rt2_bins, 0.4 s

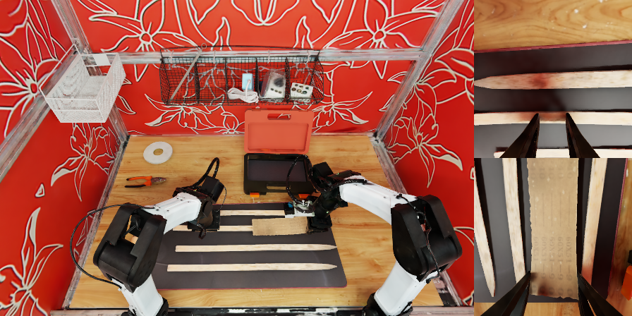R 286 -162 49, -1 25 -97, 100 -2 -2, 58. L 294 180 20, 20 0 -98, -2 -100 -1, 37. Camera -124 69 875, 65 0 -76, -1 -100 -1

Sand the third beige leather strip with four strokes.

0 130 169 124 131 127 128 144 128 128 128 128 128 128 157
